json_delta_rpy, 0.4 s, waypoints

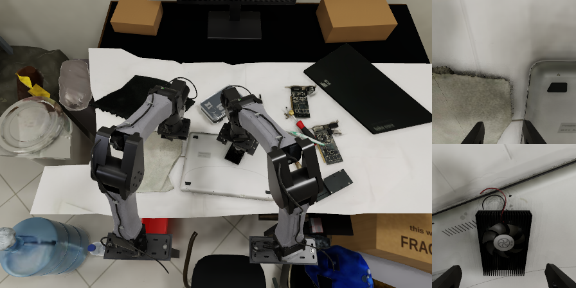R 331 -85 65, 0 0 -100, -41 -91 1, 85. L 363 128 54, -2 0 -100, -8 -100 0, 41. Camera -41 -26 899, 41 2 -91, 3 -100 -1

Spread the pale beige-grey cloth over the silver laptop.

{"right": {"position": {"x": 1.3, "y": 0.1, "z": -30.5}, "rotation": {"roll": 0.1, "pitch": 0.2, "yaw": 0.0}}, "left": {"position": {"x": -6.1, "y": -0.5, "z": -39.2}, "rotation": {"roll": -0.1, "pitch": -0.1, "yaw": 0.6}, "grip": 0.31}}
